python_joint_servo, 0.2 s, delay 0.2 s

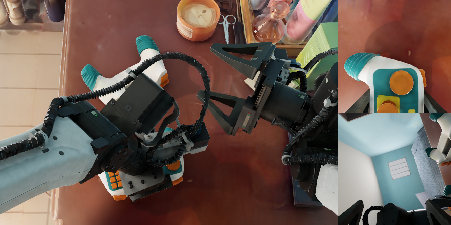R joints -6 75 25 41 -65 98, 313 -113 200, 51 86 -6, -27 9 -96, 89. L joints -44 92 52 -29 12 28, 220 -34 49, 11 -39 -91, -97 -26 0, 64. Camera 3 0 703, 44 -8 -89, -4 -100 7
right.servo_j([-0.113, 1.308, 0.434, 0.712, -1.139, 1.708])
right.gripper.move(0.089)
left.servo_j([-0.777, 1.605, 0.915, -0.514, 0.204, 0.496])
left.gripper.move(0.064)

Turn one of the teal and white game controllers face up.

right.gripper.move(0.090)
left.servo_j([-0.777, 1.636, 0.878, -0.450, 0.205, 0.493])
left.gripper.move(0.048)
